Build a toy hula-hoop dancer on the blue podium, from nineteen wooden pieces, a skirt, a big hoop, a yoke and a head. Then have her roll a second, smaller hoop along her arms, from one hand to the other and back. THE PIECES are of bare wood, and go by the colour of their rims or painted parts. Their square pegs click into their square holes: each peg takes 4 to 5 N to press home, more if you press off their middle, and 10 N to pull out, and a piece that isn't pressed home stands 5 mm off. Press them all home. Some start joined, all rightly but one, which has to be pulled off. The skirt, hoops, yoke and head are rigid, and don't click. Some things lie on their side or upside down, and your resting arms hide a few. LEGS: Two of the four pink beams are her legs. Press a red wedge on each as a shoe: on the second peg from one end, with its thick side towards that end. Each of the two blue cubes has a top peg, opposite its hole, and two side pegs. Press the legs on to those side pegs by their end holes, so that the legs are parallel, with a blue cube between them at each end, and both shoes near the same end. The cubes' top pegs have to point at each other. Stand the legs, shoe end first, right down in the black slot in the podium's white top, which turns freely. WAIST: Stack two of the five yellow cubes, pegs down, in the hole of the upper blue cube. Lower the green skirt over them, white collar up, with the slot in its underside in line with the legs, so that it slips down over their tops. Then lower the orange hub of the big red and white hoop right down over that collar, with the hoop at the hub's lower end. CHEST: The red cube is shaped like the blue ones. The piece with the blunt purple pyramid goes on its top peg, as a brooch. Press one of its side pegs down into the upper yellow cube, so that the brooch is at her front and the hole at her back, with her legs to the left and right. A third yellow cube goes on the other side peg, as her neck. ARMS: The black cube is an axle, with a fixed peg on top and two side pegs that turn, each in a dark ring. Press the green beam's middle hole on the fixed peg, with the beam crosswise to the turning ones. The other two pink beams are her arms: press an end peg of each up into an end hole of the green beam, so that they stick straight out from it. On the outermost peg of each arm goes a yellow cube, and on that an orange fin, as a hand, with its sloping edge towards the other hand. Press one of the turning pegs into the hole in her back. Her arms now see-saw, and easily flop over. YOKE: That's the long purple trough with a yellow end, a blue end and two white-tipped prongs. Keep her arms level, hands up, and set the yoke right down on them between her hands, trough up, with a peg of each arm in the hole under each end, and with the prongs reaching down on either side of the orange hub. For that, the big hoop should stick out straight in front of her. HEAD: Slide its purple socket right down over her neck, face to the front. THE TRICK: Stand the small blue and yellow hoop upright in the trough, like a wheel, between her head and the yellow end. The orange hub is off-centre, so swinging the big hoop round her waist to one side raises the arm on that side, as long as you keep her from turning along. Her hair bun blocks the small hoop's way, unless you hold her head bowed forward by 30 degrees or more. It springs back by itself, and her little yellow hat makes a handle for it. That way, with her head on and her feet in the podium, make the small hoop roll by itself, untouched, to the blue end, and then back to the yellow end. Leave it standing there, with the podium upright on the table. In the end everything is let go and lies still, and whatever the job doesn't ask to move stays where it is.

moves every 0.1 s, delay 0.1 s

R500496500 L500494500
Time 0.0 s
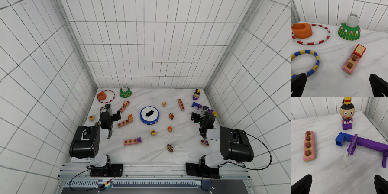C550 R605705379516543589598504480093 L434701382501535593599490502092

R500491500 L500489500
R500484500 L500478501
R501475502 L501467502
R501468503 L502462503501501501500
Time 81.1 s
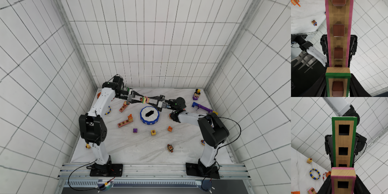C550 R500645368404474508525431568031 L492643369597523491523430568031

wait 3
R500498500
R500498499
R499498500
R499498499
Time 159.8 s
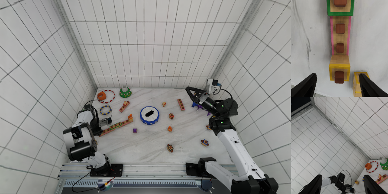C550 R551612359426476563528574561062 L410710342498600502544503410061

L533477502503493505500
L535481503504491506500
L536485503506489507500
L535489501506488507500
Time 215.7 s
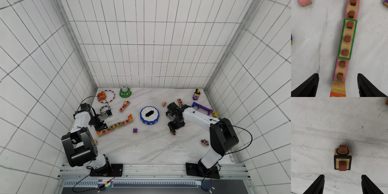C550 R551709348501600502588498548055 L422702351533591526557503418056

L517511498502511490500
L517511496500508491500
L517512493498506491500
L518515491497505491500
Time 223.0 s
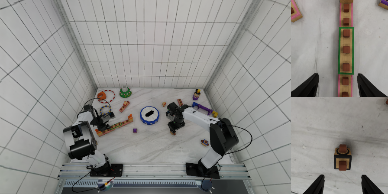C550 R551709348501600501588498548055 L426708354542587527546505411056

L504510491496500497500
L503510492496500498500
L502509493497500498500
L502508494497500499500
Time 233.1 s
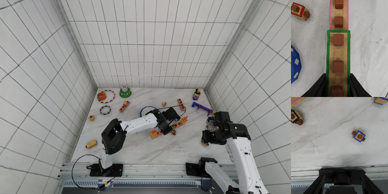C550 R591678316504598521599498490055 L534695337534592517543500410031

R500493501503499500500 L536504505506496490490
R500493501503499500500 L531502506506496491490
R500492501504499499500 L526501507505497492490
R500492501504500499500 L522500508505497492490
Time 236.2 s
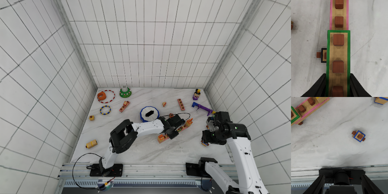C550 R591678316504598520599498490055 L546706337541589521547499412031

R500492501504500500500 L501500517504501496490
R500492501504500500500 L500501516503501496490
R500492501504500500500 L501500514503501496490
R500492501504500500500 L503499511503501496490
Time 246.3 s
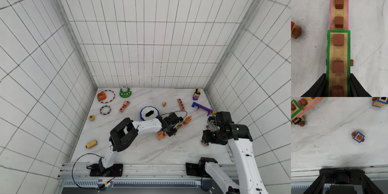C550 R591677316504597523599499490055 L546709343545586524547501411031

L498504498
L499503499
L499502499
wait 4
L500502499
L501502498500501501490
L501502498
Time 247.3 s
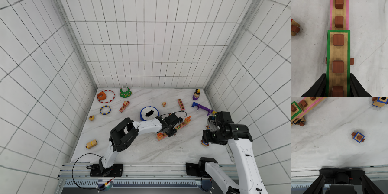C550 R591677316504597523599499490055 L545710343544587524547500412031

L501502498
L502501497499501500490
L502501497
L501502497
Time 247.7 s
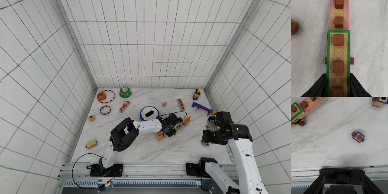C550 R591677316504597523599499490055 L545711343544587523547500412031

L501503497499501501490
L501504497
L502506497500501500490
L502505498
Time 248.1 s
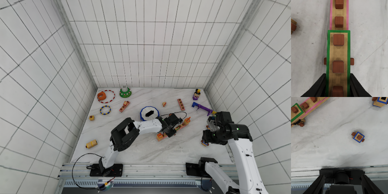C550 R591677316504597523599499490055 L545712342543587522547500412031

L503505498502501499490
L499513496500501501490
L494521494499501504490
L489526492497501507490
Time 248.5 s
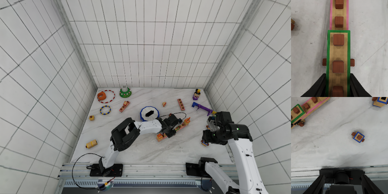C550 R591677316504597523599499490055 L545714342544587523547500412031

L484531488495501510490
L484529488495501510490
L484526488495501510490
L484526488495501510490
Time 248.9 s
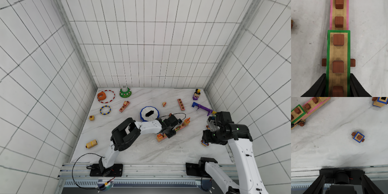C550 R591677316504597523599499490055 L545715342544587523547500412031

L484526488495501510490
L484526488495501510490
L484526488495501510490
L489517491497501507490
L494506495498501504490
L498497498500501502490
L502489500501501500490
L502490499
L501490500
L501493500
L501496500
L501499500
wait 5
L500499500500500500525
L500499500501500500525
L498494499501500500523
L496484499
L494472499
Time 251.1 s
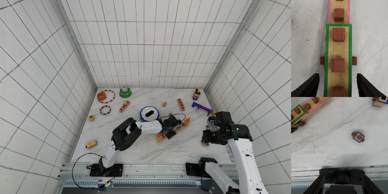C550 R591677316504597523599499490055 L544717342542588522547500412055

L491462499502499497500
L487450500502497496500
L485440501503496495500
L476439506501491496500
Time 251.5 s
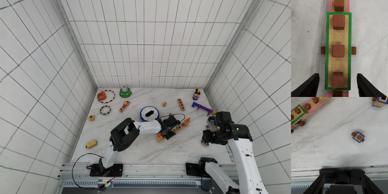C550 R591677316504597523599499490055 L541714340539590520547499412055

L466443510499486497500
L458452515498480499500
L454458516497478500500
L461466512498481500500
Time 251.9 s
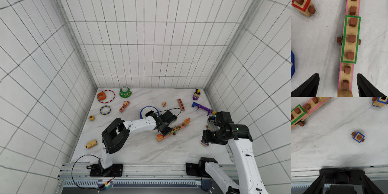C550 R591677316504597523599499490055 L532703342537590522556497417055

L459471509498480500500
L456474508498478500500
L462475508499481500500
L460475509500479499500
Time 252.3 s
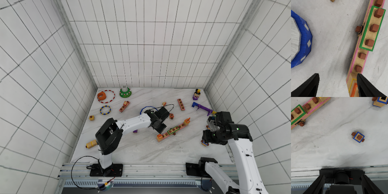C550 R591677316504597523599499490055 L521699344529593523570496429055

L458477508500478499500
L462479506500481499500
L460481506500479499500
L459484505501478499500
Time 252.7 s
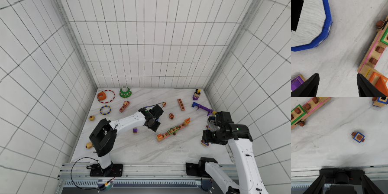C550 R591677316504597523599499490055 L511698346522595524581496441055

L463486503501481500500
L461488503501480500500
L460491502502478500500
L464492501502480500500
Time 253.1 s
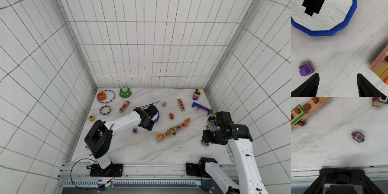C550 R591677316504597523599499490055 L499699346514596523591497458055

L463495500503480500500
L463498501503479499500
L466499501504481499500
L471501504505482499500
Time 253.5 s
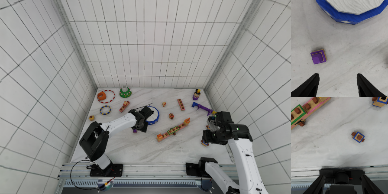C550 R591677316504597523599499490055 L489703345507597521596499473055

L479502506506485498500
L482503506506486498500
L486498508507488498500
L491496510508491497500
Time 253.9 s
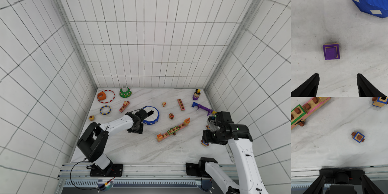C550 R591677316504597523599499490055 L480710343500598519599502488055

L494495511508493497500
L494496511507494497500
L496495511507494497500
L496495510507495498500
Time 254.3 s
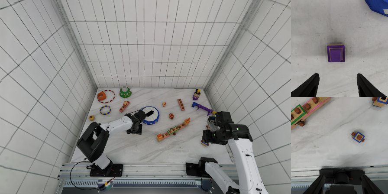C550 R591677316504597523599499490055 L478713343500598520600502492055

L496495509506495498500
L496496509506496498500
L497497510505496498500
L497497509505497499500
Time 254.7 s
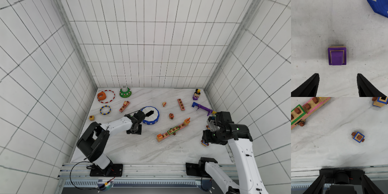C550 R591677316504597523599499490055 L478714344500598521600501494055

L498495509505497499500
L498494507505497499500
L498493507504497499500
L497493506504497499500
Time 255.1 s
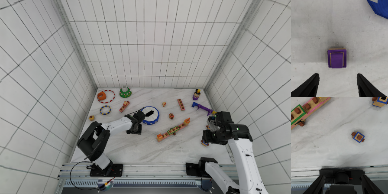C550 R591677316504597523599499490055 L478715344501598522600501494055

L497493506504497499500
L497493506504497499500
L497492506504497499500
L497492506504497499500
L498492506504497499500
L497492506504497499500
L497492506504497500500
L497492506504497499500
L497492506504497499500
L498497508504497499500
L498501510504497499500
L498507511504497499500
L498508511504497499500
L499506511505498499500
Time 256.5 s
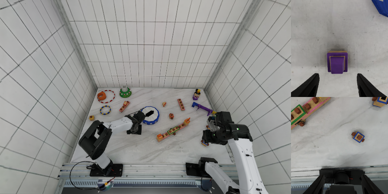C550 R591677316504597523599499490055 L478718345500598521600501495055

L500503512505498498500
L500499511505498498500
L499498511505498499500
L499499510505499499500
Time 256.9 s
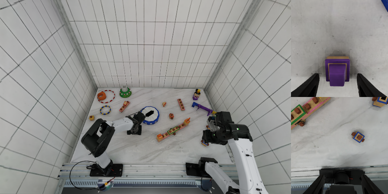C550 R591677316504597523599499490055 L478722346500598521600501496055

L499501509504499499500
L498502509504499499500
L498499509504499499500
L497499507503499500500
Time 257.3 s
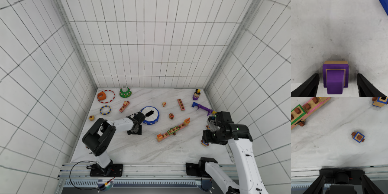C550 R591677316504597523599499490055 L478723347501597523600500496055

L497499505503499500500
L497499505
L497499505
L497499504
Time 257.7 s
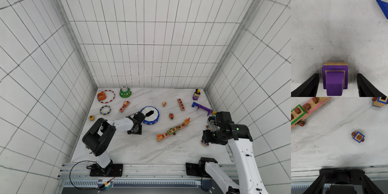C550 R591677316504597523599499490055 L478723348501597523600500496055

L497499504
L497499503
L497499502
L496499502
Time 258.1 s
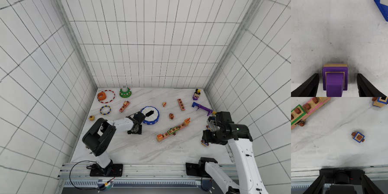C550 R591677316504597523599499490055 L478723348501597524600500496055

L496499502
L497499501
L497499500
L497499500
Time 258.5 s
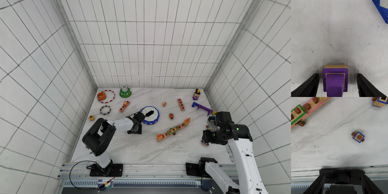C550 R591677316504597523599499490055 L478723349502597525600499496055

L497499500
L497499500
L497499500
L497499500
L497499500
L497500499
L497500499
L498500498
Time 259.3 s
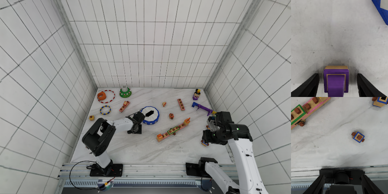C550 R591677316504597523599499490055 L478723349502597526600499496055

L498500499
L498500498
L498499499499499501460
L498499499499499501460
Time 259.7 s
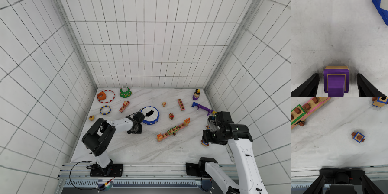C550 R591677316504597523599499490055 L478723349502597526600499497046

L499499498499500500463
L501499498500500500470
L501499499500500500470
L500499498499500500470
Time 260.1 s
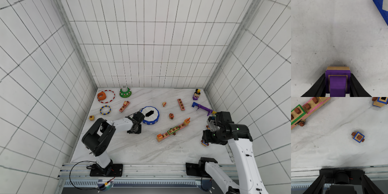C550 R591677316504597523599499490055 L478723349501596526600500497031

L500499497
L500499497
L500499498
L500499498
L500499498
L500499498
L500499498
L500499498
hold
L502492498
L503485498
L505476497
L507466498
L517462500502501498490
L525462500504500497490
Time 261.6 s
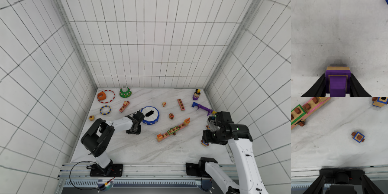C550 R591677316504597523599499490055 L476720347498598522600503497031

L537472493504500497490
L543480487503499498490
L534485492503498498490
L534492493504497498490
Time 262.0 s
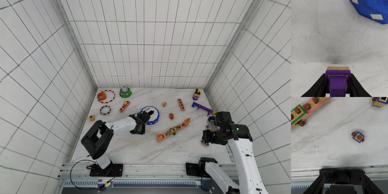C550 R591677316504597523599499490055 L486714343501597523600501493031

L533496493504496499490
L530496495504496499490
L530498496504497498490
L525499499505496498490
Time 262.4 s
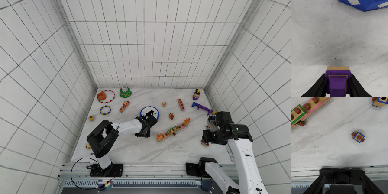C550 R591676316504597523599499490055 L494716339500597522600502493031

L520499502505497498490
L519501504505498497490
L517500507505498496490
L515502508505498496490
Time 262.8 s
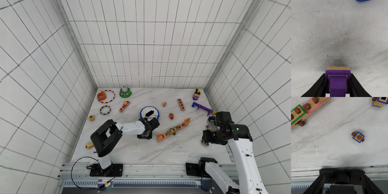C550 R591676316504597523599499490055 L496719337499598522600503495031

L513500506505499497490
L511501505505499498490
L509503503504499498490
L508505502503499499490
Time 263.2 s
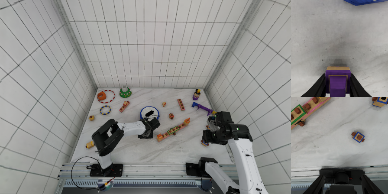C550 R591676316504597523599499490055 L498720338500597524600501496031

L507504502503499499490
L508503503503500499490
L508502503504500498490
L508500503504500498490
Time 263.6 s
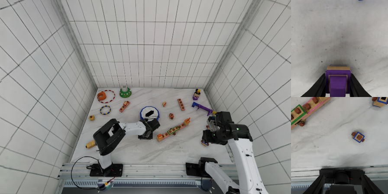C550 R591676316504597523599499490055 L497723338499597523600502496031

L507499503503500499490
L507499502503500499490
L507499502503500498490
L507499502503500498490
L507499502503500499490
L507499502503500499490
L507499502503500499490
L507499502503500498490
L507499502503500498490
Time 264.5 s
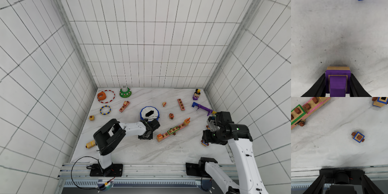C550 R591676316504597523599499490055 L498723338499597524600502496031

L507499502
L506499502
L506499502
L506499501
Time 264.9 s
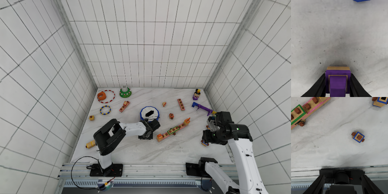C550 R591676316504597523599499490055 L498723338500597525600501496031

L506499501
L506499501
L506499501
L506499501
L505499501
L503499501
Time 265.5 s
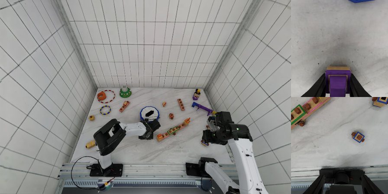C550 R591676316504597523599499490055 L499723339501597526600500496031

hold
hold
hold
R496498507 L500499500500500501533
R493496515499499501500 L500499500500500501533
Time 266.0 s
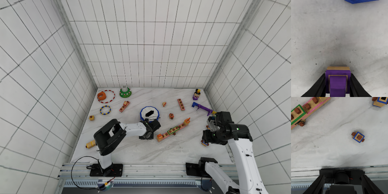C550 R591676316504597523599499490055 L499723339501597526600500496031

R485493526498499502500 L501493499500500500528
R479492536497499503500 L500488498
R483494529 L500488498
R481496529500502502500 L500482497
